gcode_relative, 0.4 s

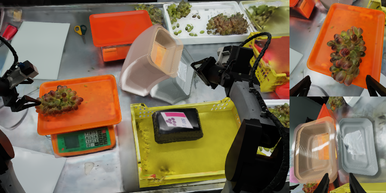R 534 -240 249, 72 43 -55, -21 -62 -75, 35. L 450 327 221, 32 -58 -74, -89 -45 -4, 93. Camera 7 -1 878, 54 -6 -84, -4 -100 5

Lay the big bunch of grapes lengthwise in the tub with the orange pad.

T1 G91 G1 X0.1 Y0.1 Z0.2 A0.2 B0.0 C0.0 S34.3
T2 G91 G1 X-0.3 Y-0.2 Z0.1 A-0.4 B0.2 C0.0 S93.2
